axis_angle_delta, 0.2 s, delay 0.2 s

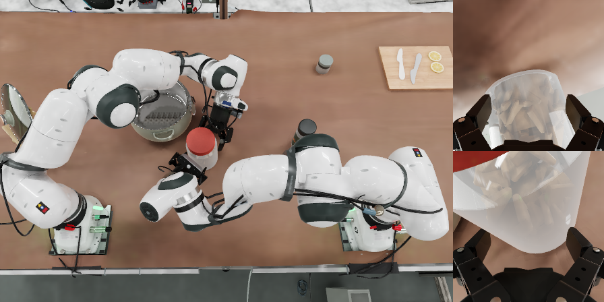R 198 113 44, 70 -30 -65, -58 -77 -26, 88. L 266 59 38, -70 30 -65, -57 -78 25, 88. Camera -223 -5 1148, 39 0 -92, 0 -100 0

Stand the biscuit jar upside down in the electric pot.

right position: -0.3 0.4 0.2; rotation: -0.41 -0.74 0.53 1.0; gripper: 8.8
left position: 0.0 0.1 0.7; rotation: -0.55 0.80 0.23 1.2; gripper: 8.8
